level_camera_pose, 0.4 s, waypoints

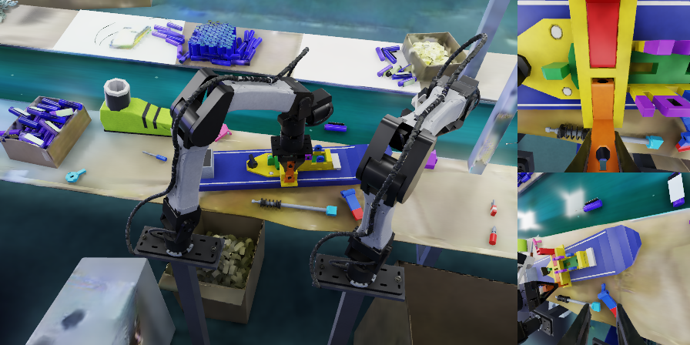R 335 781 811, -34 81 48, 86 47 -18, 29. L 82 890 819, 0 100 3, 100 0 6, 21. Camera 970, 0 74 67, 100 0 0
R584695453466581548586547482029 L520722455500600503600500506021

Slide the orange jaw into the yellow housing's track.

R584695453465581548586547482028 L521721460501600509600498507000
